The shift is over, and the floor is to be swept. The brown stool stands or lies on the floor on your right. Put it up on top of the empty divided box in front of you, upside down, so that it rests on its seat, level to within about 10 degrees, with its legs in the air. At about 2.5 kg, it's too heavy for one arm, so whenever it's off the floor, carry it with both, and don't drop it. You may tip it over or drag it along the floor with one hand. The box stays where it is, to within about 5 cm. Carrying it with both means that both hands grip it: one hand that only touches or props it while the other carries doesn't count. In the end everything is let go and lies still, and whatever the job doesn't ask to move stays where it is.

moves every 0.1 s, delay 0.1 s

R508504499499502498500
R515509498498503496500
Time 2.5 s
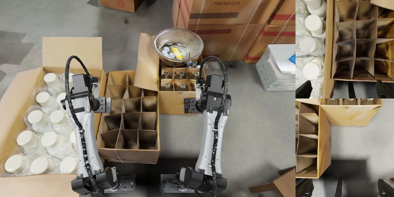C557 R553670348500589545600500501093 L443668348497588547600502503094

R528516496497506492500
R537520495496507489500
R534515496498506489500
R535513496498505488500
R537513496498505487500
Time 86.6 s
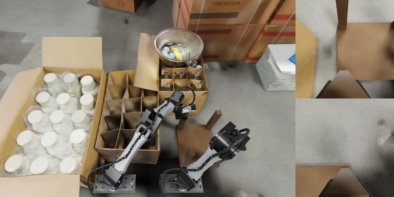C557 R623764320563578499501499400035 L567767385564577499499499400035

R521468512505501486490 L516447513508502488490
R521468512505501486490 L516447514508501488490
R521468512505501486490 L515447514508501488490
R521468512505501486490 L515447514508501488490
R522468512505501486490 L515447514508501488490
R522469512505501486490 L515447515508501488490
R522472511505501487490 L515447515509501488490
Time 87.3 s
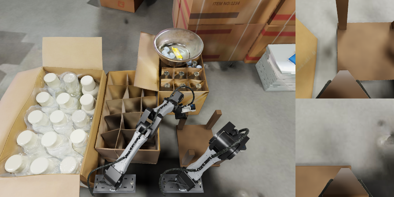C557 R623763320564577499501498400035 L567767385564577498499498400035

R522474512506501487490 L514447516509501489490
R522474512506501487490 L514448516509501489490
R522474512506501487490 L515448516509501489490
R522474512506501487490 L515448516509501489490
R522474512506501487490 L515447516509501489490
R521475512506501487490 L514448516509501489490
R521477512506501488490 L514448516510501489490
R520479512506501488490 L514448517510501489490
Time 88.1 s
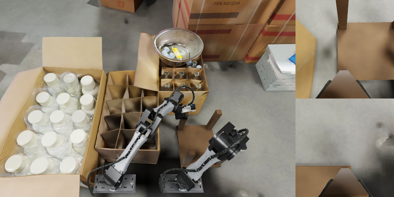C557 R623761320564576499501497400035 L567766385565576497499497400035

R520480512507501488490 L514448517510501489490
R520480512507501488490 L514448517510501489490
R520480512507501488490 L514448517510501489490
R520480512507501488490 L514448517510501489490
R519480512507501488490 L514448516510501489490
R519480512507501489490 L515449516510501490490
R519481511507502489490 L515449515510502490490
R518481511507502489490 L515449515510502490490
R518482511507502490490 L514450515510502490490
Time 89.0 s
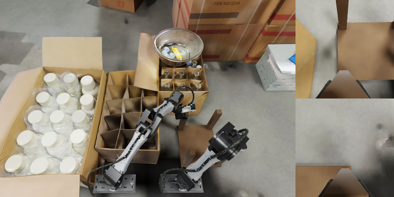C557 R624761321565576499502497400035 L567766385565576498500497400035

R518483510506502490490 L514450514510502491490
R517483510506502490490 L514450514510502491490
R517483510507502490490 L514450515510502491490
R517483510507502490490 L513450515510502491490
R517483510507502490490 L513450515510502491490
R515486510506502491490 L515450513510502490490
R513488510506501492490 L518450511510503490490
R510490510506501494490 L519449509509503489490
R508492509505501495490 L520449510509504489490
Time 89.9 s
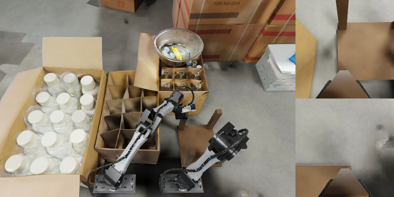C557 R624761321566575499502497400035 L567766385566575498500497400035

R506494510505500496490 L521449508509504488490
R506494509505500496490 L521449508509504488490
R507494509505500496490 L521449508509504488490
R507494510505500496490 L521449509509504488490
R506494509505500496490 L521449509509504488490
R506494509505500496490 L520450508509504489490
R507494509505500496490 L520450509509504489490
R507494509505500496490 L520450509509504489490
R506494509505500496490 L521450508509504489490
R506494509505500496490 L520450508509504489490
R506494509505500496490 L520450508509504489490
R506494509505500496490 L520450508508504489490
R506495509505500496490 L520450508508504489490
R505495509505500496490 L520450508509504489490
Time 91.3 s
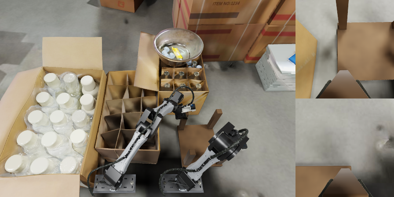C557 R624760321566575500502497400035 L567766385566575498500497400035

R506495509505500496490 L519450508508504489490
R504496507504501497490 L520450509509504489490
R502498505503501498490 L519450510509503489490
R500500503503501499490 L520451511509503489490
R500501502502501500490 L520451511509503489490
R500501502 L520450511509503489490
R500501502 L520450511509503489490
R500501502 L520450511509503489490
R500501502 L520450511509503489490
R500501502 L520450511509503489490
R500501502 L519451511509503489490
R500501502 L519452511508503489490
R499502502 L518453510508503489490
R499502501 L518454509508503490490
R498503500 L517455509507503490490
R498503500 L517455508507503490490
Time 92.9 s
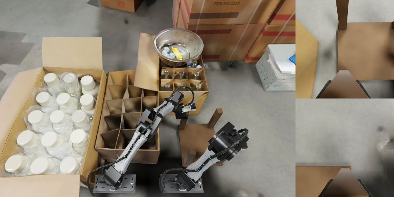C557 R625760322567574500502498400035 L568766386567574499500498400035

R498503500 L517455508507503490490
R498503500 L516455508507503490490
R498503499 L516456508507503490490
R498491500 L515442509507502491490
R498479501 L513429510507502492490
R498480501 L513430510507502492490
R498468502501500504490 L508416511507499493490
R499479502500500504490 L508428510506499493490
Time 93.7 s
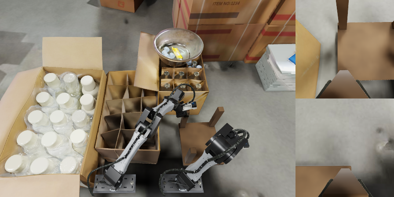C557 R625754322568574501502500400035 L568759386568574500500500400035

R498470502499499506490 L501418509505497496490
R498461504499497508490 L495408508505494497490
R497471502498497508490 L495420507504494497490
R497462504498496508490 L491411507505492497490
R498478503499497507490 L494428508505493496490
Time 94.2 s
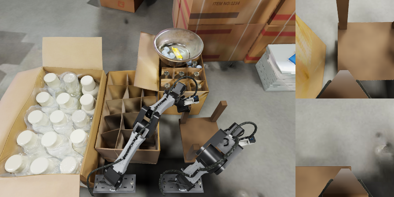C557 R625739324567574504504502400035 L567742387566575503503502400035

R498468504498495507490 L489422505504491496490
R499457505498493507490 L485414502503489496490
R498466502497494507490 L487425501502490496490
R500457506498492506490 L486417500503488495490
R502451511499490505490 L485412499504487494490
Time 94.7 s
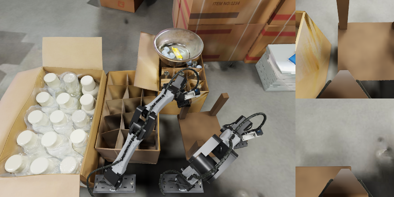C557 R626723328565575510511503401035 L563724386564576509510503401035

R502463508498492505490 L488427499504488494490
R501456510499490505490 L486420497504487493490
R502450512500489504490 L484415495505485493490
R501462509499491505490 L488428497504487493490
R501455513500488504490 L485421495506485493490
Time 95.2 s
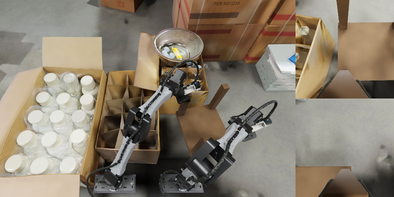C557 R628705334563576518524503403035 L558706384563576517523503403035

R502450517501486504490 L484416494507483492490
R502462513500488504490 L487429495506485493490
R502458520501485505490 L484423493506481493490
R502458527502482505490 L482421493507479493490
R494453535501478506490 L472416489506474493490
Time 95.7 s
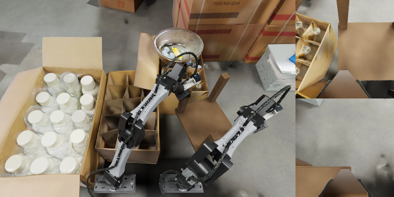C557 R629685339562574526537502407035 L553687379561575525536502407035

R492467528502482506490 L477428495508478493490
R484465532504481507490 L469424496510476493490
R477474536503481507490 L464432499510476494490
R471477539502480507490 L459438499509475494490
R466481538503480508490 L456441500510475494490
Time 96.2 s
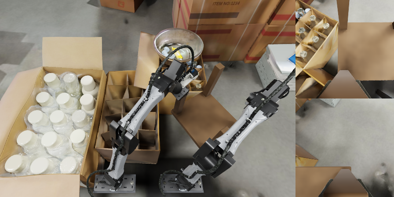C557 R626668347556575537555501416035 L544671371555576536554501416035

R473490530502484508490 L467451504510480494490
R471495530502485507490 L467459505510480493490
R468500530501485507490 L467466507510480493490
R463501533500484506490 L463469507510479492490
R471500528501487506490 L471467511511482492490
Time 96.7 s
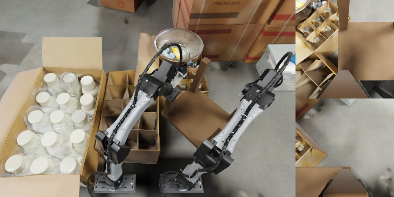C557 R614661356547576545568502427035 L529663365546577544568502427035

R468500528502488506490 L471468513512482493490
R466503528503488506490 L470472515513482493490
R461505530502487506490 L466476514513481493490
R468505525503489506490 L473475516514484493490
R466506522503490506490 L472475517514484494490
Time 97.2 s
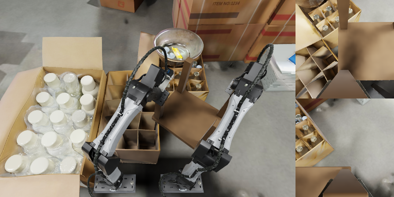C557 R601661364539577551579500438035 L515662360538578550579501438035

R465507520503491507490 L472476518515485494490
R459507522502490506490 L467477518515484494490
R467505519503492506490 L474475521516486495490
R465504519503493507490 L473473522516486496490
R464503519503492507490 L471473523516486496490
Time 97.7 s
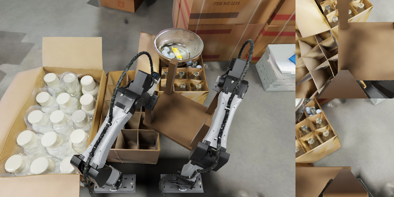C557 R588662370532577554586500448035 L502664355532579553585500448035

R459504520502492506490 L467475521516485496490
R465504516502493506490 L474476522516487496490
R464505515501493506490 L473476521515487497490
R463505514500494506490 L471476523515487497490
R459505516500493505490 L467478523515487497490
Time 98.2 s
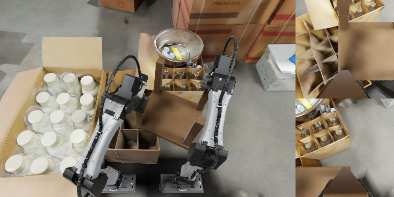C557 R574662376526577558591501458035 L491663352526578557590501457035

R466505513500495505490 L475478523515489497490
R465506514499494505490 L474478523514488498490
R465506515499494505490 L472479525514487498490
R460506517498493505490 L468481526514487498490
R467507515498495504490 L475481527513489498490
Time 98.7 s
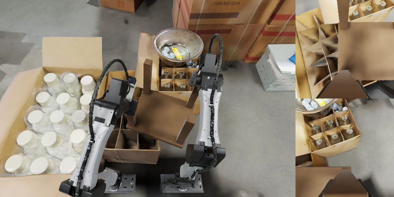C557 R560662380521577561594502466035 L479663349521578559594502465035

R464507517498494504490 L473481528513488499490
R462509517497494504490 L470482528513488499490
R457508519497493503490 L465484528512487499490
R465508516496495503490 L473484528512489499490
R464509515496495504490 L472484528512489500490
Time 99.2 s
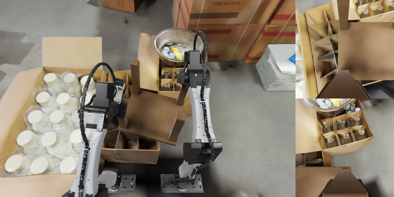C557 R545662384515576563597502475035 L468663346515577562597502474035

R464510513496495503490 L469486528511489500490
R459511513495495503490 L464487527510489500490
R465512511495496503490 L471487527510491501490
R462513512495495503490 L469489526510490501490
R461514511495495503490 L466491526510490501490
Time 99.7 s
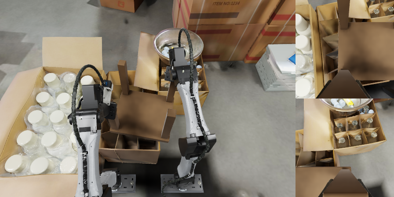C557 R531662389509576564599503483035 L457663345509577563598503483035

R456514511495495502490 L461492525509490501490
R464514509495496502490 L468491527510492502490
R463518509495496503490 L467495527509492502490
R463520508495496502490 L465500526509491502490
R457523509495496502490 L460504526509491502490
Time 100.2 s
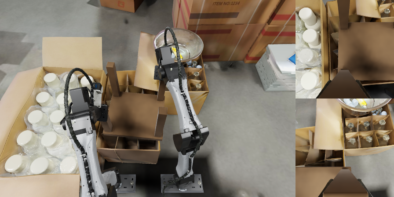C557 R518664393504576565600502491035 L448665342504578563600502491035

R463520509496497502490 L466500528509493503490
R463525509497497504490 L465504529510494504490
R465528509498498504490 L464509529510493504490
R463533509498498504490 L462515529510493504490
R470540506497499504490 L467519528509494505490
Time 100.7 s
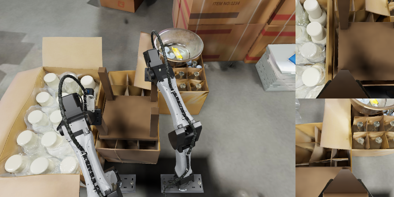C557 R506670396501577564600500498035 L440672341501578562600500497035

R478543503497499504490 L473521528509495505490
R486540500497501504490 L479519528509496505490
R492530497498501504490 L483511526510497505490
R494517496500502504490 L485501526512497505490
R495514496500502504490 L485499527513498505490
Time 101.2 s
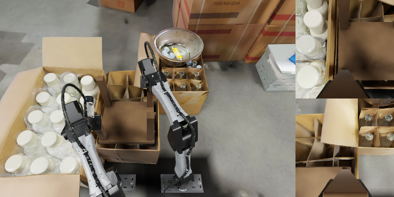C557 R501686397500578562600500500035 L436686341500580560600501500035

R495519494496502503490 L485500525509497504490
R496525491492501501490 L485502522505497502490
R496531488488501501490 L486504519502497502490
R496537485486501500490 L486508516500496501490
R497543482483501499490 L487513513498496500490
R498549479480501499490 L488517511496496500490
R498553477479501498490 L488520509494496499490
R499555476478501498490 L488521508493496499490
R499555476478500497490 L489524506492496499490
R500556475478500497490 L489527504491495498490
R500556475478500497490 L490529503489495498490
R501557475477500496490 L491531501488495497490
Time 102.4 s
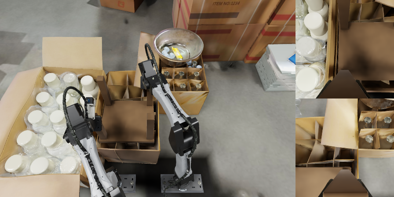C557 R501686397500576565600500500035 L436688341499578562600501500035

R502557474477500496490 L491533500487495497490
R502557474477500496490 L491535499486495497490
R502557474477500496490 L491534499486495497490
R502557474477500496490 L492534499486495497490
R502557474477500496490 L492534499486495497490
R502556474477501496490 L492534499487496497490
R503556474476501496490 L492534499487496497490
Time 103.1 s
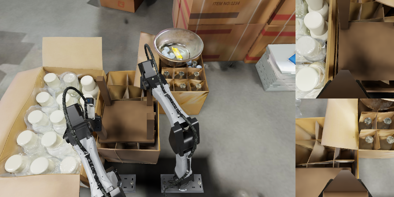C557 R501686398500576565600500500035 L436688341499578562600501500035

R503556474476501496490 L492534499487496497490
R503555474476501496490 L492534499487496497490
R503555474476501496490 L492534499487496497490
R503555474476501496490 L492534499487496497490
R503555474476501496490 L492534499487496497490
R503555474476501496490 L492534499487496498490
R503555474477501496490 L492533499487496498490
R503555474477501496490 L492533499487496498490
R503555474477501496490 L492534499486496497490
R503555474477501496490 L492533499487496497490
R503555474477501496490 L492533499487496498490
R503555474477501496490 L492533499487496498490
R503555474477501496490 L492533499487496497490
R499539479483499497540 L494524500491497498540
R495524485490498497540 L496514501495499498540
R495521483490497497540 L495513499494498498540
R501517482489496496522 L491523492487496498521
R507512477488496495517 L487528486481494497516
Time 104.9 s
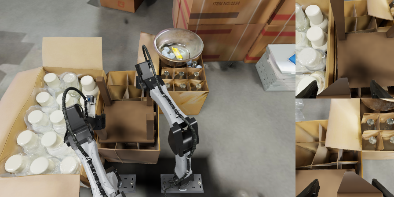C557 R498686398499574568600503499081 L438680343501569572600503496081

R509506471487496494507 L486528481479493496507
R508491462487496494500 L486517472478493496500
R507476454488495494500 L486511464477493495500
R508465450489495494500 L488508460476494494500
R511465447489495494500 L491510459475495492500
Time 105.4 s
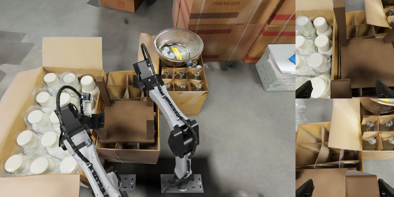C557 R496678394498572570600504499092 L437667339498564577600507497092

R513478450486496493500 L493519463474495490500
R514492454484496491500 L493527469473496488500
R514510463482496490500 L492540478472496487500
R514522468481496490500 L490548485472495487500
R514527473482496490500 L488553490473495486500
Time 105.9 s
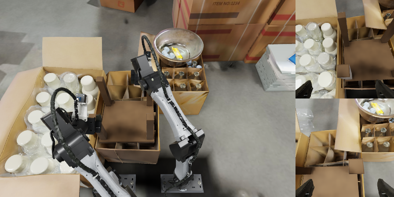C557 R496661386496568573600506499092 L439654329495562578599512496092

R512526475483496491500 L485551492474494487500
R511524477484495492500 L484549493475493488500
R511524477484495492500 L484549494475493488500
R510524477484495492500 L483548495475493488500
R510524478484495492500 L483548495475493488500
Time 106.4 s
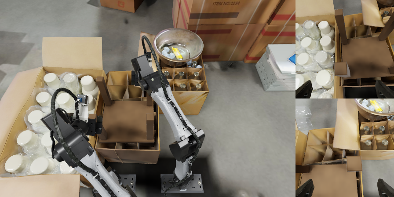C557 R496661386497569572600505499092 L440655329497564577599511495092

R510524478484495492500 L483548494475492488500
R510524478484495492500 L483547494476492488500
R510523478484495492500 L483547494476492489500
R510523478484495492500 L484547494476493489500
R509522479485495493500 L484547494476493489500
R509522481486495493500 L483547494476492489500
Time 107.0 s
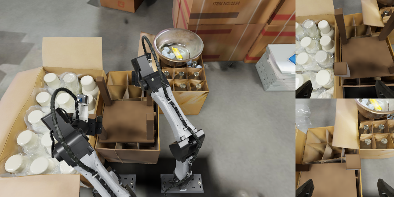C557 R497662385498570571600504499092 L440655329497564577599510495092

R508522481486495493500 L483547494476492489500
R508522481486495493500 L483547494476492489500
R508522481486495493500 L483547494476492489500
R508522481486495493500 L483547494476492489500
R508522481486495493500 L484545494477493489500
R508521482487496493500 L486538494480494492500
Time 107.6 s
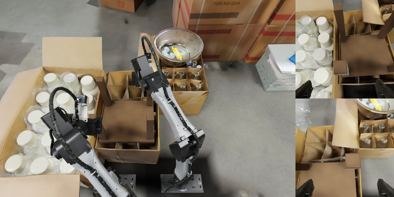C557 R497662384498571570600503499092 L439658329499568573600506495092

R507518484488497494500 L489526493485495495500
R507515487490498495500 L492519493488495497500
R506513489492499496500 L494516492490496498500
R506512490493499496500 L494515493490496498500
R506512491493499497500 L494515494491496498500
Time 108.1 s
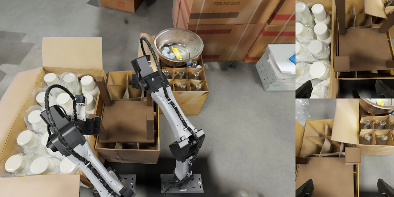C557 R497664382498574567600501502092 L437663329501574567600501497092

R506512491493499497500 L494515494491496498500
R506512491493500497500 L494515494491496498500
R507512491493500496500 L494515494491496497500
R507512491493500496500 L494515494491496497500
R507512491493500496500 L494515494491496497500
R507512491493500496500 L494515494491497497500
R507512491493500496500 L494515494491497497500
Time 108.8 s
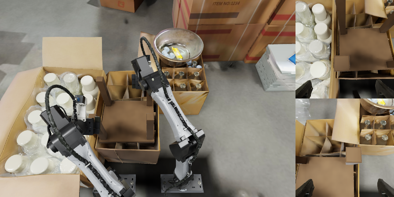C557 R497664382497575566600501503092 L437663329501574567600502497092

R506511492494500497500 L494515495491497497500
R505509494495500498500 L495515495491497497500
R504507497497500498500 L495515495491497497500
R503505498497500499500 L495515495491497497500
R503505498 L495515495491497497500
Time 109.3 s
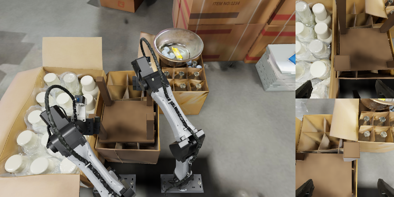C557 R498666380499577564600499504092 L437663329501574567600501498092

R503505499 L495515495491497497500
R502504500 L495514496492497498500
R502504500 L496510497494498498500
R502504500 L497506498496499499500
R502503500 L498503498
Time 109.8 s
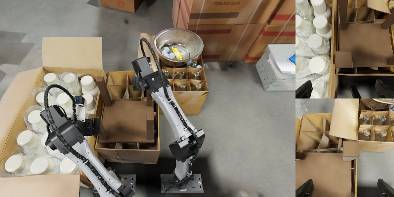C557 R498666380499578563600499504092 L436666328501578562600499499092

R502504500 L499502499
R501504500
R501503500
R501503500
R501503500
R501503500
R501503500
R501503500
R501503500
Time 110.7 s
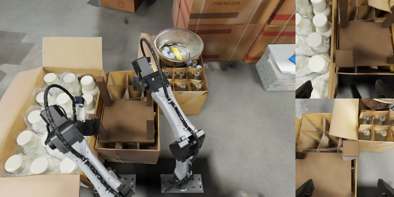C557 R498666380499578563600499504092 L435667328501579561600499500092

R501503500
R501503500
R501503500
R501503500
R501503501
R501502501
R501502501
R500502501
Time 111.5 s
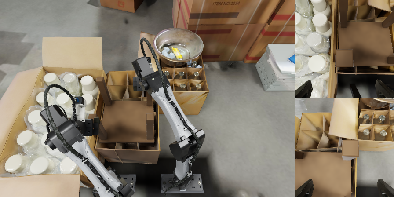C557 R499667380499578562600498504092 L435667328501579561600499500092

R500502501
R500502501
hold
R500502501
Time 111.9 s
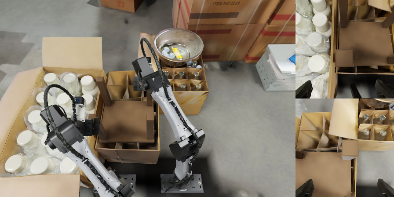C557 R499667380499578562600498504092 L435667328501579561600499500092

done
